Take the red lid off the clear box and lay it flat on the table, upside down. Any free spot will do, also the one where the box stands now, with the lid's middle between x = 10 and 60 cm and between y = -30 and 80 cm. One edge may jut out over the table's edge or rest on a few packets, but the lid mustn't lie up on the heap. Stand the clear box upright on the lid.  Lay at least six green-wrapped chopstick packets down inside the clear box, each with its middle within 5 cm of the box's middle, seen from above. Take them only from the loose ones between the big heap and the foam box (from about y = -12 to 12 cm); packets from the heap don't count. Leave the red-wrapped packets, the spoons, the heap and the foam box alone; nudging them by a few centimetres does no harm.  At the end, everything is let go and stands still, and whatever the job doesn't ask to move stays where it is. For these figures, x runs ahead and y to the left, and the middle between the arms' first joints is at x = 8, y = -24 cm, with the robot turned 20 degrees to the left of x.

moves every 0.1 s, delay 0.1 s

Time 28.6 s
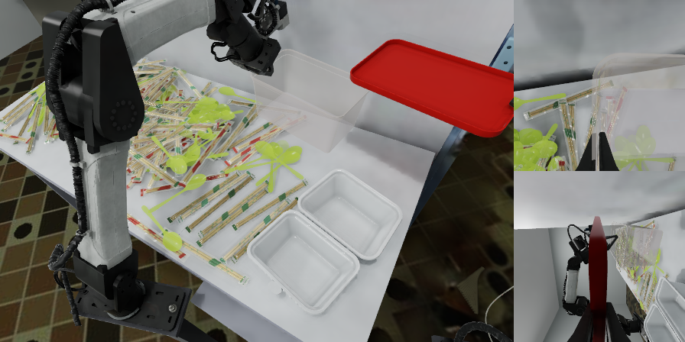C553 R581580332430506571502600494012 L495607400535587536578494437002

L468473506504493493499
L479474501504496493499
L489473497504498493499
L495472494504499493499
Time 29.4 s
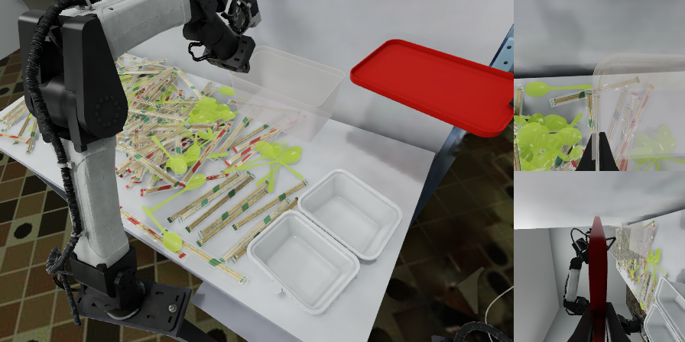C553 R581580332430506571502600494012 L484608404532586539583495444002

L499472495504500494499
L500478496503500495499
L501489497501500497499
hold
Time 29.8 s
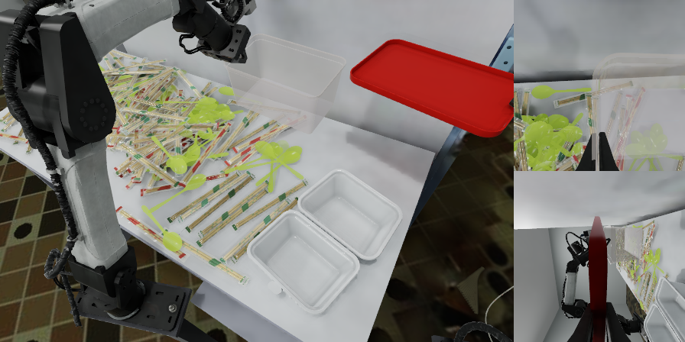C553 R581580332430506571502600494012 L484600403536583543582493444002

L500506499
L499505500
L499504501
L499504501
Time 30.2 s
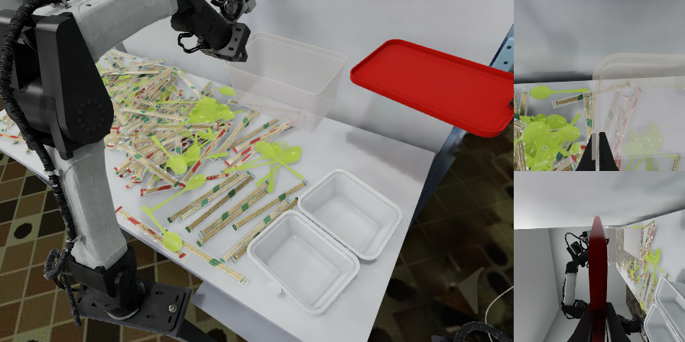C553 R581580332430506571502600494012 L484599403537582543582492444002

L500504501
L500504501
L500504501
L500504501
L500504501
L500503501
L500503501
L500503501
L500503501
L500503500
L500502500
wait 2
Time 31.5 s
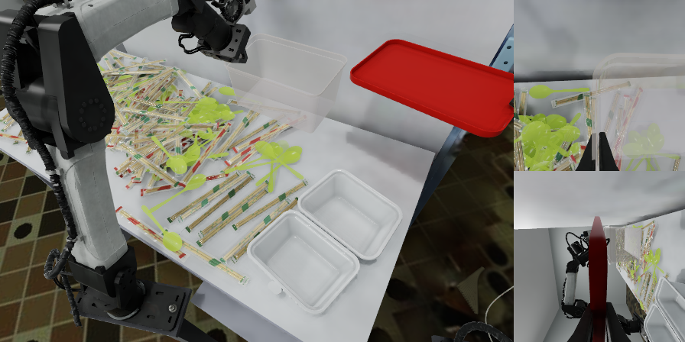C553 R581580332430506571502600494012 L484600403537583542583492444002

hold
R499512502501499500490
R498523505501498500490
R495545509500496500490
R491560511500494500490
R488566512502492498490
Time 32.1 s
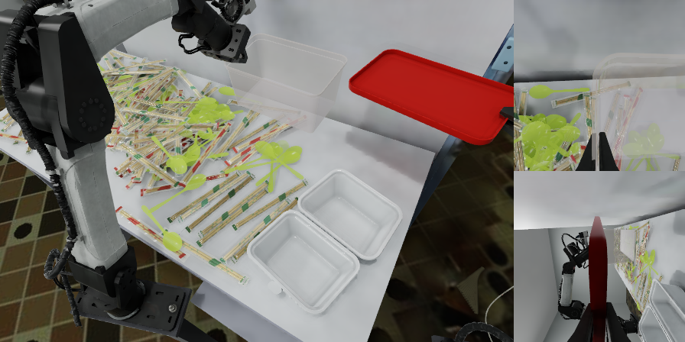C553 R581589335429506570501600492012 L484600403537583542583492444002

R489565512505492496490
R490561510509493494490
R491560508511494493490
R492559503511495494490
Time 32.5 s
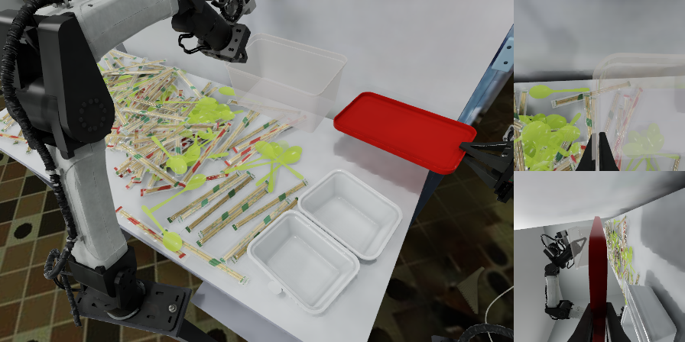C553 R579614339424508565499599486012 L484600403537583542583492444003

R493557500512496494490
R494549499512497494490
R495541499512497494490
R497525502512497494490
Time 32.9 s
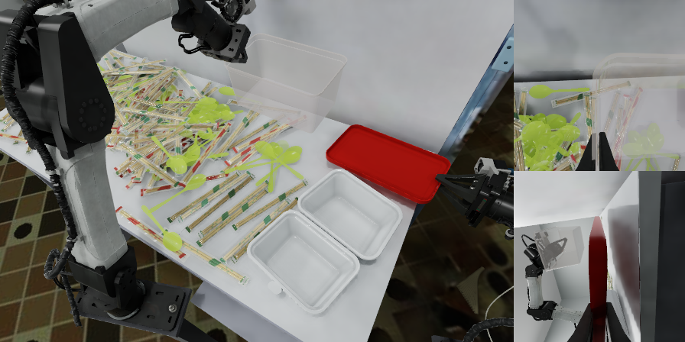C553 R578637339423508564499599486012 L484600403537583542583492444003

R497518501510497494490
R496512499507498496490
R495511496504498498490
R494509495
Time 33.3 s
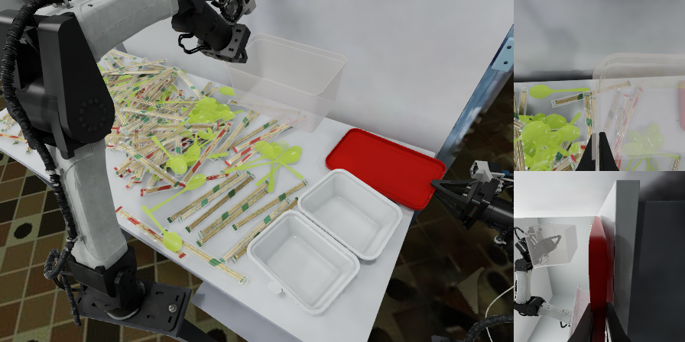C553 R579642341423507563505600496012 L484600403537583542583492444003

R494508495
R494508495
R494508495
R494508495
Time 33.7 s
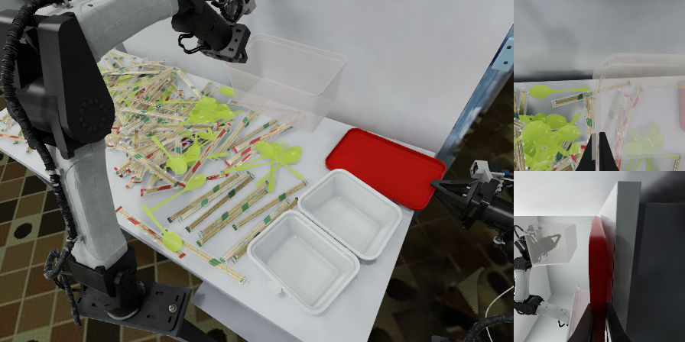C553 R579642341423506563506600497012 L484600403537583542583492444003

R495507495
R495505496
R496503497
R496502497
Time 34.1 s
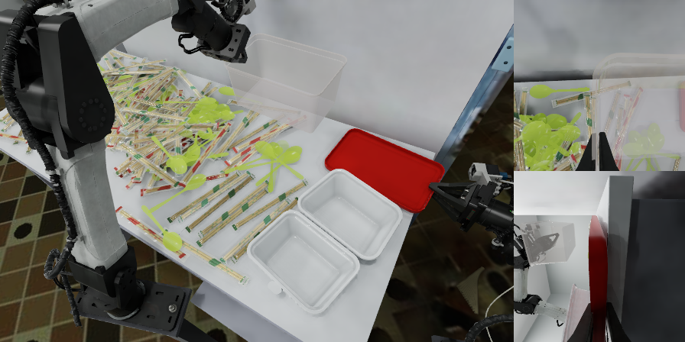C553 R578644340423507563506600497012 L484600403537583542583492444003

R498501498
R498501498
R499501498498500501519
R499501498498500501519
R499501498499500501515
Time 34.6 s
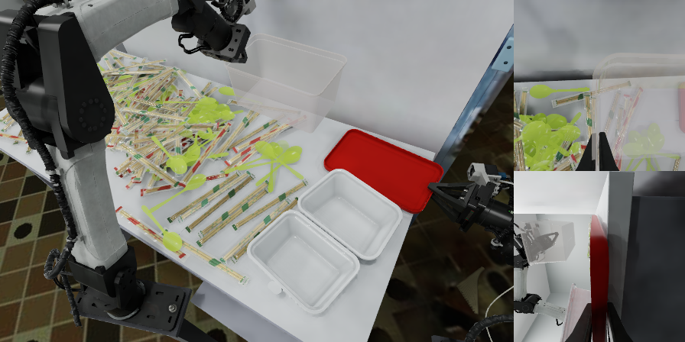C553 R577644340422507562506600497021 L484600403537583542583492444003

hold
R502498501
R502498501
R507499497497502499500
R512499493495503497500
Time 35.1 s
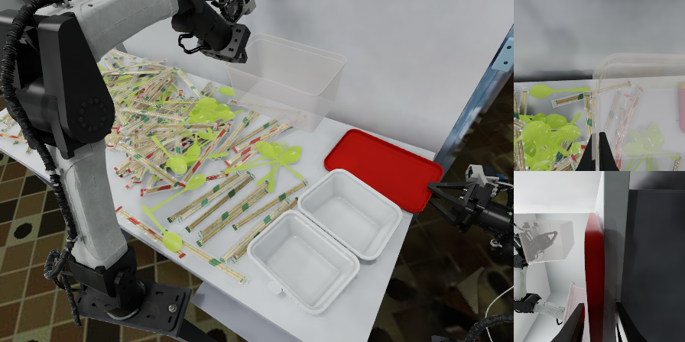C553 R577645339422507562506600495029 L484600403537583542583492444003

R517497490493504494500
R523494488494505491500
R517498490491505489500
R509502493488503488500
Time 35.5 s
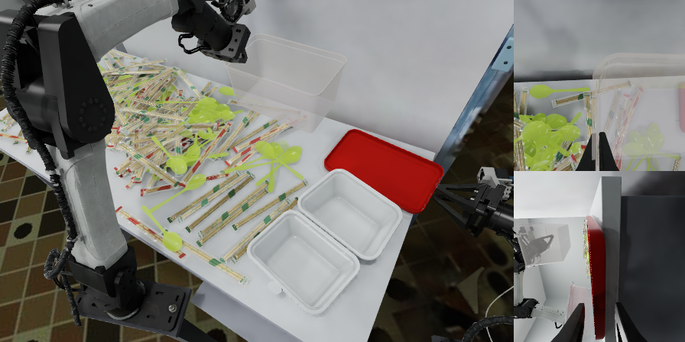C553 R581643337425515564511599490029 L484600403537583542583492444003

R503501496487502487500
R503498500488501487500
R499497505492501489486
R495497509495501492486
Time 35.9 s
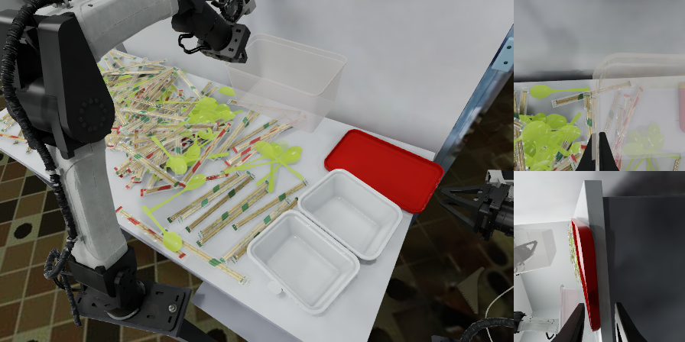C553 R583644335428528564519596479029 L484600403537583542583492444003

R492497512498501495483
R491494515499501497490
R491492517502502497500 L510501494
R491491519503502497500 L520502488
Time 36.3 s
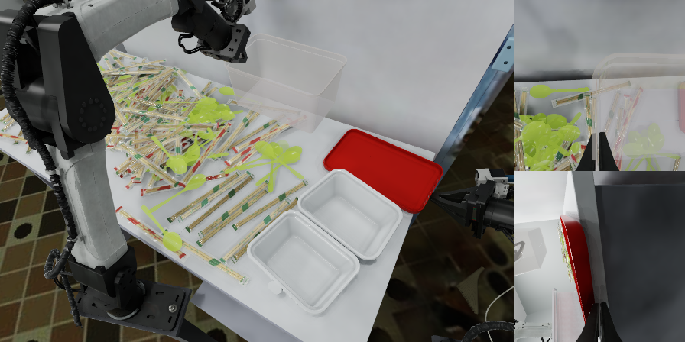C553 R578646336429536560524593472002 L484600403537583542583492444003

R493491517504503497500 L537504477
R496491517504503498500 L553505467
R500491514504503498500 L560506461
R502492512504502498500 L560502463502499498499
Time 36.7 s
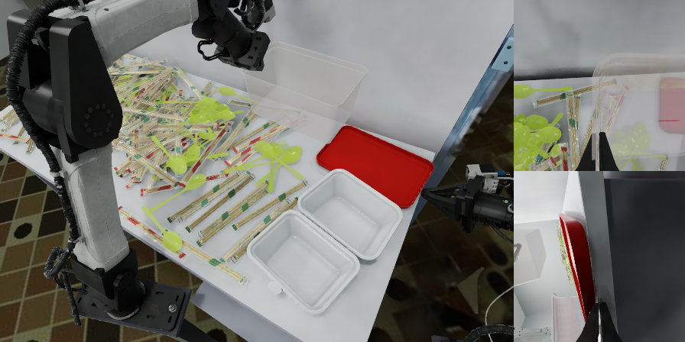C553 R575646339429537560524593471002 L496603395536585539581492443003

R507492505505501498500 L556498467504497497499
R513491500505500498500 L553498471505496497499
R524479485506504494519 L547508474504495497499
R532467471506508490519 L542517477503495498499
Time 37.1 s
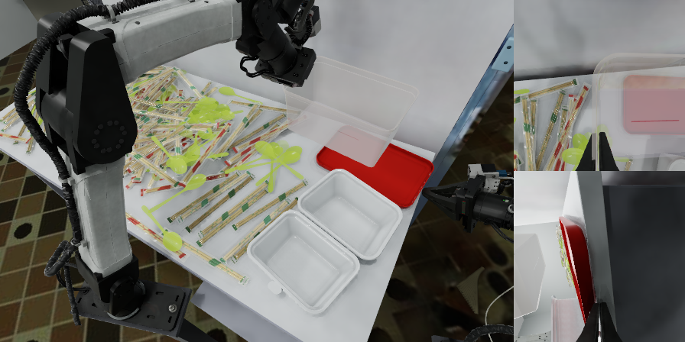C553 R577646338431538561525592471006 L516604382537584538579492440003

R531454463507511486532 L533527484502494498499
R525452461507511484522 L525536488502494499499
R515468468503508488518 L516533494502495500499
R509483474499507492508 L512524498502496499499
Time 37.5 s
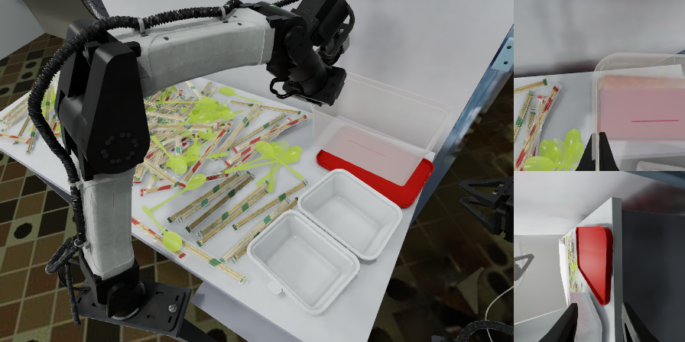C553 R587631329445540573534591476043 L527610373537584539580492441003

R503497483496503497500 L508511503503497498499
R501501489496502498500 L505505504503497497499
R502500495 L503504503503498498499
R503497498 L502506502502498499499
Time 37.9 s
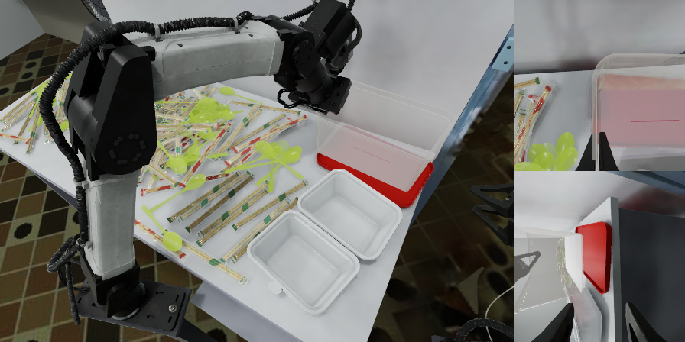C553 R588629324448543574536589473049 L529613373537584540581492442003

R504495499501501497500 L502506501
R504495500502501497500 L502506501
R504495501502501498500 L502505501
R503496501 L502503500
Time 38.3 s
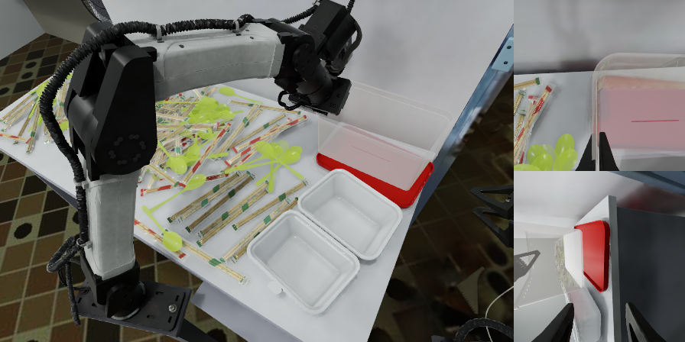C553 R588629323449544574537589472049 L529614373537584541582492443003

R502498501
R501498501
hold
hold
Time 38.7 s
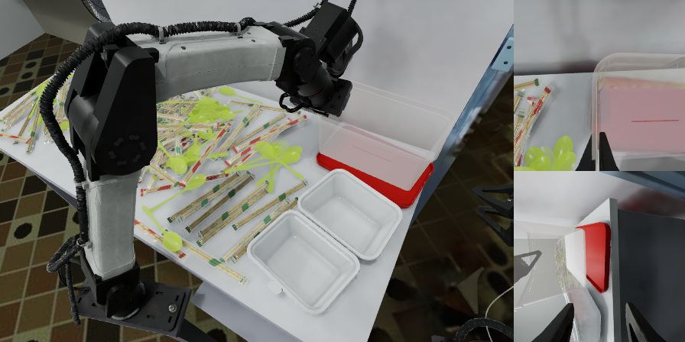C553 R588629323449544574537589473049 L529614374537583542582492443003

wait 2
L502505502500503500499
L506509504501505500499
L509513506501507499499
L509515506502508499499
L507513505501507499499
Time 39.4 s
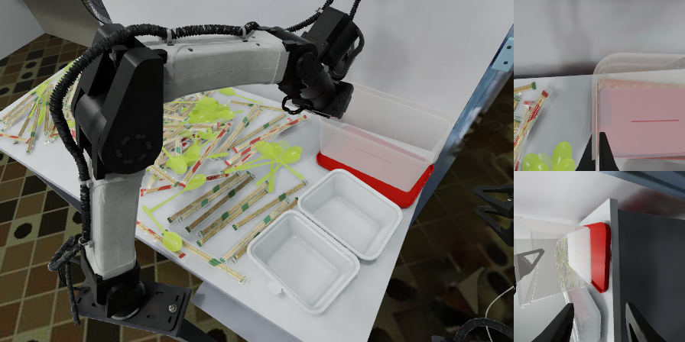C553 R588629323449544574537589473049 L531617375537582542581493442002

L506510502501506498499
L506505501500505497499
L504503501500505497499
L503502500499504498499
